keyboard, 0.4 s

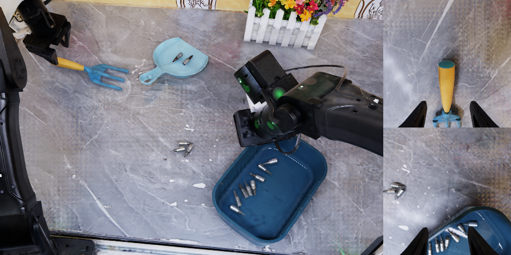R 120 610 370, -13 91 38, 97 4 22, 48. L -349 667 645, 4 99 10, 32 -11 94, 55. Camera 726, -1 85 53, 100 1 0

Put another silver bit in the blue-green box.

R> a55 r5 w15 k4 e3
